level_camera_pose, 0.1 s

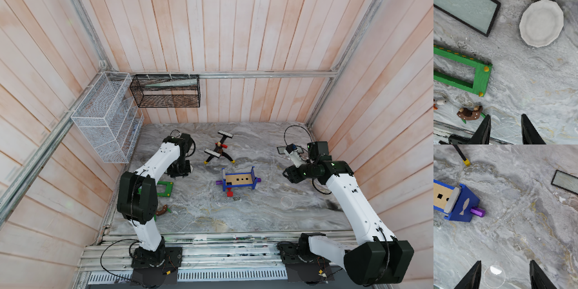R 317 697 409, -23 85 47, 90 0 44, 52. L -185 772 429, -16 99 0, 96 15 22, 33. Camera 880, 0 78 63, 100 0 0
R579674352477585547590500544052 L454693357484599500596515522033

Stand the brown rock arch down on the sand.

L448694350491599488598511519034
